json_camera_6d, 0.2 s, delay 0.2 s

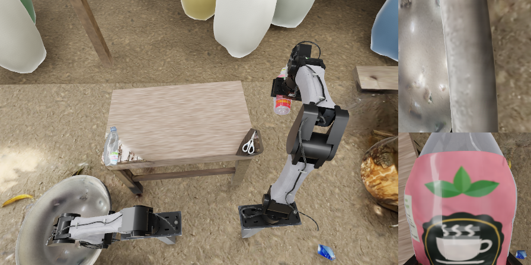R 333 -147 878, 10 16 98, 98 18 -13, 65. L -494 526 1166, -37 22 90, 91 27 31, 13. Camera 1394, -2 -52 -86
{"right": {"position": [0.333, -0.147, 0.878], "rotation": [0.195, -0.970, 0.142, 0.976, 0.178, -0.126], "gripper": 0.065}, "left": {"position": [-0.494, 0.526, 1.166], "rotation": [0.178, -0.938, 0.298, 0.912, 0.271, 0.308], "gripper": 0.013}}

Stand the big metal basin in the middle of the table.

{"right": {"position": [0.333, -0.147, 0.878], "rotation": [0.195, -0.970, 0.144, 0.976, 0.177, -0.127], "gripper": 0.062}, "left": {"position": [-0.520, 0.473, 1.105], "rotation": [0.225, -0.936, 0.271, 0.915, 0.299, 0.272], "gripper": 0.000}}
